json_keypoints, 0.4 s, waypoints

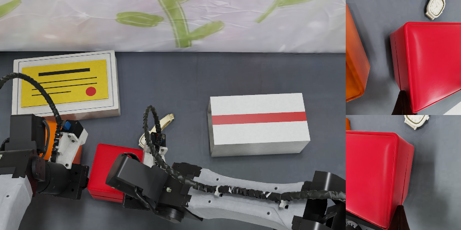R 141 53 67, 24 32 -92, -9 -93 -34, 0. L 165 166 73, 13 -40 -91, -27 -89 36, 0. Camera -61 -6 954, 39 -2 -92, -4 -100 0
{"right": {"points": [112.7, 15.4, 177.7, 141.8, 62.5, 70.8, 140.0, 43.8, 64.0]}, "left": {"points": [148.9, 213.9, 181.3, 162.0, 156.6, 76.1, 167.4, 174.5, 69.0]}}

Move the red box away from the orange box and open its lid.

{"right": {"points": [114.3, -2.6, 195.8, 127.7, 53.0, 89.9, 124.7, 35.0, 81.9]}, "left": {"points": [149.4, 191.4, 194.1, 141.8, 132.6, 89.3, 145.4, 150.4, 81.0]}}
